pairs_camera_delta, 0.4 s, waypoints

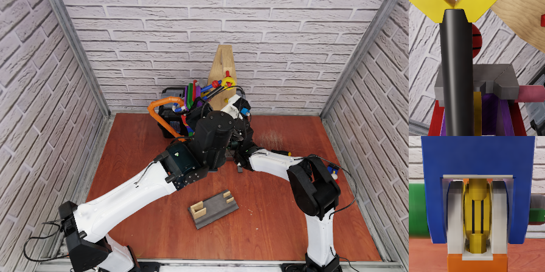R -50 22 813, -100 -1 -2, 0 -78 62, 16. L -4 -82 624, -12 -72 69, 49 56 67, 42. Camera 887, 1 -63 -78

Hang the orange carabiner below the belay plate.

R: position x=+7 y=+13 z=+12 rotation rx=-0.3 ry=+0.2 rz=+0.1 grip=-16 | L: position x=+6 y=+4 z=+5 rotation rx=+0.0 ry=+4.1 rz=-3.1 grip=-42
